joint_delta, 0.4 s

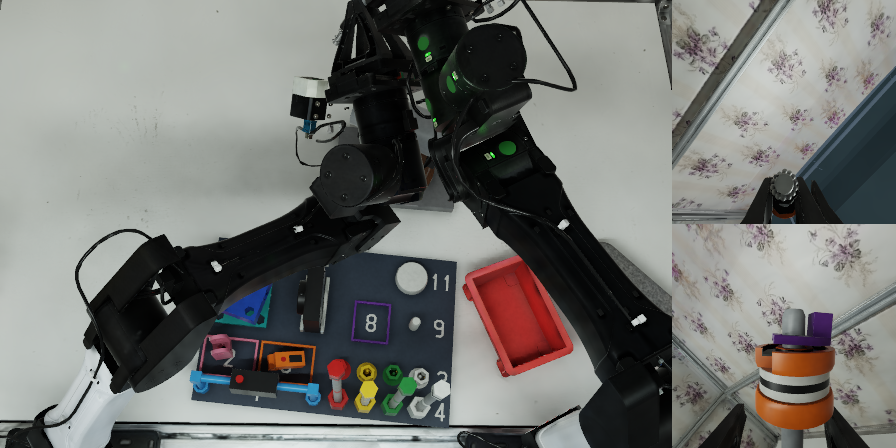R joints 28 94 81 23 9 40, 473 -89 443, 93 30 20, 35 -66 -66, 52. L joints -54 128 100 69 -61 -97, 436 -50 376, 92 22 32, -39 64 67, 13. Camera -23 -23 990, 34 0 -94, 1 -100 1

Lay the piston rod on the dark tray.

R500504501484500500457 L500500500500500500487
